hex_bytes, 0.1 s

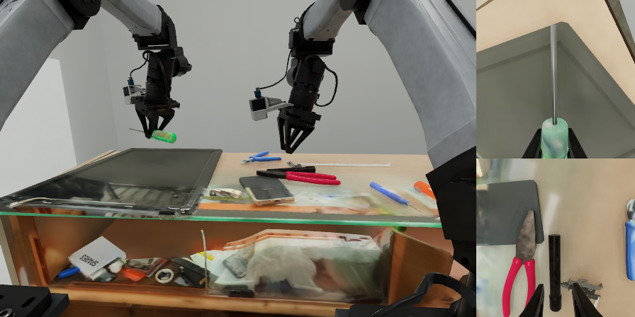R 116 135 570, -25 97 -4, -15 0 99, 31. L -224 112 642, -27 95 18, 55 0 83, 25. Camera 205, 0 27 96, 100 1 0

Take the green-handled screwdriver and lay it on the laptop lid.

8037FF82E7E7804801AF67D27FF8637EA807806FFF
